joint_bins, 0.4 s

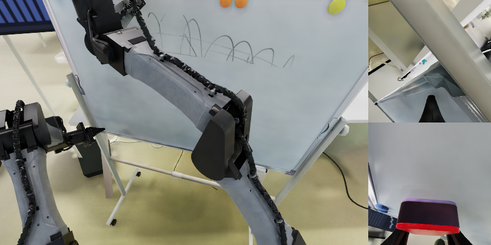R joints 50 133 148 -18 37 59, 486 184 543, 98 22 -4, 8 -53 -84, 50. L joints 28 151 92 14 67 -96, 536 341 87, 68 -68 -28, 67 40 62, 0. Camera -65 0 676, 74 -5 -68, -4 -100 2

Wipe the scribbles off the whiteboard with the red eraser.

117 90 92 98 122 93 21 128 127 126 128 128 129 0
